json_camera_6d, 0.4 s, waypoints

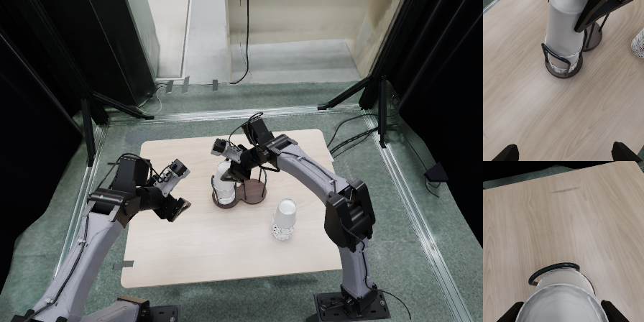R -52 30 906, -72 33 61, 14 -79 59, 59. L -180 101 792, 44 7 89, 72 57 -40, 76. Camera 954, -2 -56 -83
{"right": {"position": [-0.052, 0.030, 0.906], "rotation": [-0.679, -0.516, -0.522, 0.144, -0.791, 0.594], "gripper": 0.059}, "left": {"position": [-0.180, 0.101, 0.792], "rotation": [0.534, -0.821, -0.200, 0.721, 0.566, -0.401], "gripper": 0.076}}

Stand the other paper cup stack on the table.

{"right": {"position": [-0.054, 0.014, 0.881], "rotation": [-0.689, -0.540, -0.484, 0.193, -0.780, 0.595], "gripper": 0.058}, "left": {"position": [-0.180, 0.102, 0.792], "rotation": [0.535, -0.822, -0.198, 0.722, 0.565, -0.399], "gripper": 0.076}}
